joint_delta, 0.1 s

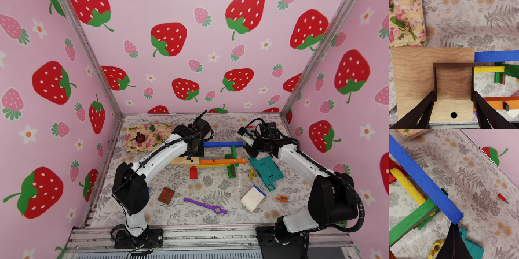R joints 9 88 62 -29 -16 -37, 379 -198 145, 50 37 -78, 73 -67 15, 0. L joints -40 104 97 -67 -12 -37, 327 75 183, 34 -2 -94, -3 -100 1, 68. Camera -107 71 893, 63 -1 -78, -2 -100 0

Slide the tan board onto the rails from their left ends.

R507511507504515501500 L504500508478498483459
